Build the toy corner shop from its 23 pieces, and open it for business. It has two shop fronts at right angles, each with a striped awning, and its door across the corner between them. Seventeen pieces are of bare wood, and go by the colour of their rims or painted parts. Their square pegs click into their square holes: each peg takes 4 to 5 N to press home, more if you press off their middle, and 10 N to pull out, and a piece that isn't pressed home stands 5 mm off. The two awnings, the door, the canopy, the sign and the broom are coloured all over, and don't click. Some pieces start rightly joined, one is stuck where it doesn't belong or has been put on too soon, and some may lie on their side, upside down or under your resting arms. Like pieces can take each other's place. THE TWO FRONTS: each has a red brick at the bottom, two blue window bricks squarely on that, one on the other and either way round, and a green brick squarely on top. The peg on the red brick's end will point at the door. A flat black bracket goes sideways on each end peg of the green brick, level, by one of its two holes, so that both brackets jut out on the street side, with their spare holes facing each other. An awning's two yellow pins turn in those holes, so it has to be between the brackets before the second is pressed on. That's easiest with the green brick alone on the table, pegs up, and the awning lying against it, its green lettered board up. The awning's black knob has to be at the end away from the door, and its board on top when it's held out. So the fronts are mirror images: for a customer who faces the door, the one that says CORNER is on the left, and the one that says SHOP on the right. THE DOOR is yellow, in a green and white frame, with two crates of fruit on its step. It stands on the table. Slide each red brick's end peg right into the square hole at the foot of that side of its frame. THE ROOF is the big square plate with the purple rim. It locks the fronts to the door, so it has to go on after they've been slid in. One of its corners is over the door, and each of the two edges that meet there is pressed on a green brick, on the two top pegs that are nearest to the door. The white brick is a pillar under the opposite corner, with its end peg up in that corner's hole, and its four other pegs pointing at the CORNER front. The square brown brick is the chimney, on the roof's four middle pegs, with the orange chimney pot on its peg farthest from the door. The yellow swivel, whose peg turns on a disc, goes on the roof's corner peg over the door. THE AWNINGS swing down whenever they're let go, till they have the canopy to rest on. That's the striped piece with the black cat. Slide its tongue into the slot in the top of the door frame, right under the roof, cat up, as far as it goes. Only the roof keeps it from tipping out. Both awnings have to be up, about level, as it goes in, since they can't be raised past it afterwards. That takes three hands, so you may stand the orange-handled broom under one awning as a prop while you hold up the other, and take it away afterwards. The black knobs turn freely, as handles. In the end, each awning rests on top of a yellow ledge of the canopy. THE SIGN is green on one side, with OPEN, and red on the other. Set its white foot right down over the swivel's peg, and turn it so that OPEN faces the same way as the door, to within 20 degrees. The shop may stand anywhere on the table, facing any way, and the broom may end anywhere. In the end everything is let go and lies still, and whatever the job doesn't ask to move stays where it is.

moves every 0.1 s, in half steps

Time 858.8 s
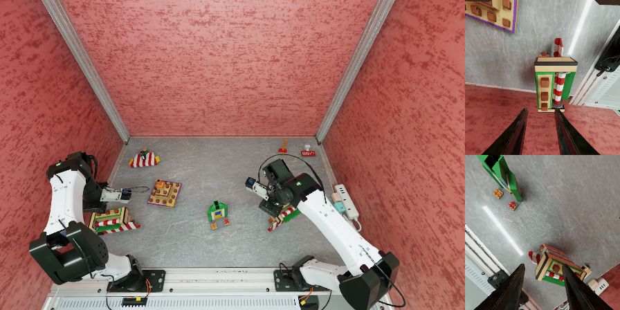C550 R535677338482594529550484585056 L382683334490600500517501401041

L505502491
L506502492
L506502492
L506502492
L506502492
L506500492
L505500494
L505500494
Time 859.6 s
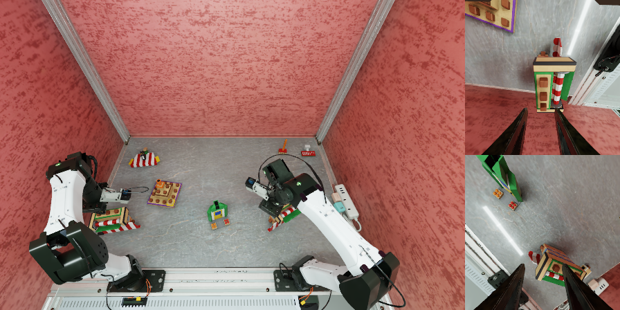C550 R535677338482594529550484585056 L382683333491600499517501402041

L504500495
L505500497
L505500497
L505500497
L505500497
L505500497
L505500497
hold
